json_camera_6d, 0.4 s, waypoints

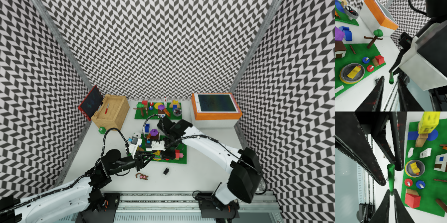R -28 236 633, -39 73 56, 0 -61 79, 7. L -81 221 617, 89 -14 44, 44 0 -90, 26. Camera 795, -1 -64 -77
{"right": {"position": [-0.028, 0.236, 0.633], "rotation": [-0.920, -0.309, -0.243, -0.003, -0.613, 0.790], "gripper": 0.007}, "left": {"position": [-0.081, 0.221, 0.617], "rotation": [-0.128, -0.990, -0.064, 0.440, 0.002, -0.898], "gripper": 0.026}}

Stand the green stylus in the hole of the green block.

{"right": {"position": [-0.028, 0.236, 0.633], "rotation": [-0.920, -0.308, -0.243, -0.003, -0.613, 0.790], "gripper": 0.000}, "left": {"position": [-0.079, 0.219, 0.618], "rotation": [-0.134, -0.989, -0.065, 0.446, -0.002, -0.895], "gripper": 0.026}}
